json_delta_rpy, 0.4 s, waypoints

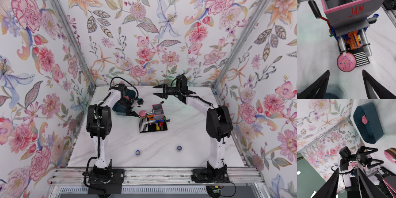R 466 20 251, 21 96 -19, -54 -4 -84, 41. L 382 134 129, -6 -68 -73, -99 15 -7, 77. Camera -124 71 882, 63 -1 -77, 0 -100 1

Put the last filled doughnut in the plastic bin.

{"right": {"position": {"x": 0.0, "y": 0.0, "z": 0.1}, "rotation": {"roll": 0.0, "pitch": -0.1, "yaw": -0.1}}, "left": {"position": {"x": -1.6, "y": -5.1, "z": -9.3}, "rotation": {"roll": 0.2, "pitch": 0.2, "yaw": 0.0}}}
